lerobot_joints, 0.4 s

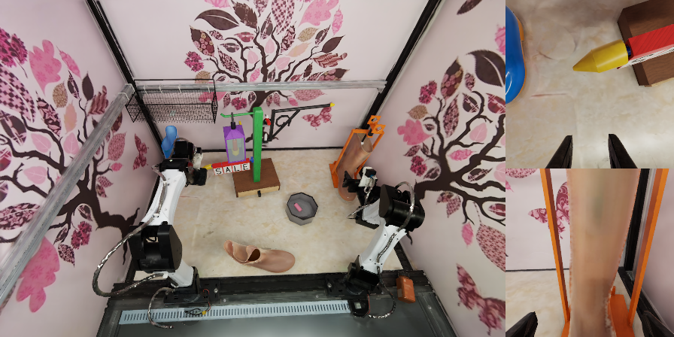R joints -24 116 35 82 -21 1, 447 -439 142, 100 -6 0, -6 -100 0, 87. L joints 0 91 85 -56 5 8, 385 288 218, 47 -7 -88, -15 -99 0, 33. Camera -137 84 911, 64 -3 -77, -4 -100 0
{"right_j1.pos": -24.3, "right_j2.pos": 116.4, "right_j3.pos": 34.7, "right_j4.pos": 82.1, "right_j5.pos": -21.1, "right_j6.pos": 1.0, "right_grip.pos": 97, "left_j1.pos": -0.1, "left_j2.pos": 90.8, "left_j3.pos": 84.9, "left_j4.pos": -56.0, "left_j5.pos": 4.8, "left_j6.pos": 7.7, "left_grip.pos": 37}

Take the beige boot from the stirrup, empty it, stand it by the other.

{"right_j1.pos": -24.5, "right_j2.pos": 116.3, "right_j3.pos": 34.1, "right_j4.pos": 81.5, "right_j5.pos": -22.1, "right_j6.pos": 0.7, "right_grip.pos": 97, "left_j1.pos": -0.1, "left_j2.pos": 90.8, "left_j3.pos": 84.9, "left_j4.pos": -56.0, "left_j5.pos": 4.8, "left_j6.pos": 7.7, "left_grip.pos": 37}
